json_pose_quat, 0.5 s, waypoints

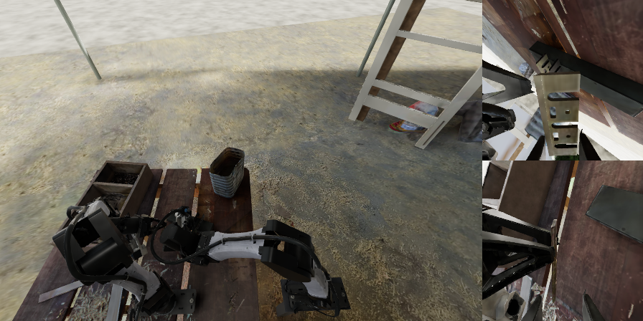R 193 265 109, 46 65 -60, 22 -74 -63, 31. L 236 300 114, 29 -75 -60, 47 65 -59, 25. Camera -91 14 849, 66 -3 -75, -3 -100 1
{"right": {"position": [0.193, 0.265, 0.109], "rotation": [0.359, -0.894, -0.018, -0.267], "gripper": 0.031}, "left": {"position": [0.236, 0.300, 0.114], "rotation": [0.234, 0.166, 0.879, -0.381], "gripper": 0.025}}

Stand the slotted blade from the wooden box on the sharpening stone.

{"right": {"position": [0.191, 0.268, 0.110], "rotation": [0.361, -0.892, -0.021, -0.270]}, "left": {"position": [0.238, 0.301, 0.121], "rotation": [0.241, 0.165, 0.879, -0.378], "gripper": 0.014}}
